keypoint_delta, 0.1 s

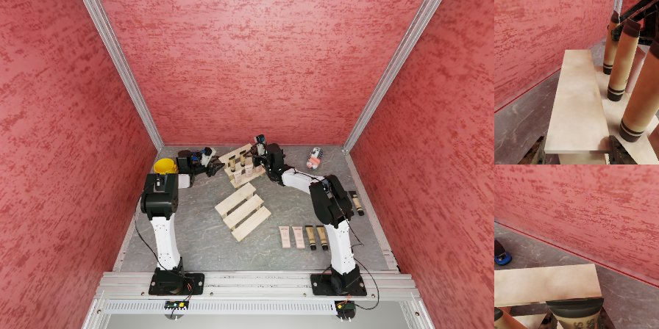R 45 732 683, -47 30 83, 87 1 49, 32. L -128 776 645, 82 20 54, 55 1 -83, 51. Camera 894, 1 78 63, 100 -1 0

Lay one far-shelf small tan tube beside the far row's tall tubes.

R501486497509494506491494497 L500500500496499507505500494
